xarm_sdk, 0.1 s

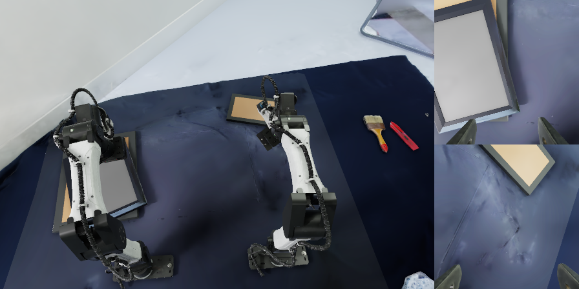R 374 -267 220, 53 -10 -84, 38 -86 34, 93. L 311 287 249, 35 2 -94, 13 -99 3, 60. Camera -172 -28 982, 56 -3 -83, -8 -100 -2
right.set_servo_cartesian([374.2, -267.3, 219.5, 158.0, -24.7, 33.7])
right.set_gripper_position(838)
left.set_servo_cartesian([310.7, 286.9, 248.7, 178.5, -20.2, 7.8])
left.set_gripper_position(540)

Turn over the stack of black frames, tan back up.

right.set_servo_cartesian([334.7, -262.3, 244.5, 167.7, -26.7, 22.8])
right.set_gripper_position(850)
left.set_servo_cartesian([331.1, 293.3, 208.8, 179.3, -14.5, 12.5])
left.set_gripper_position(534)
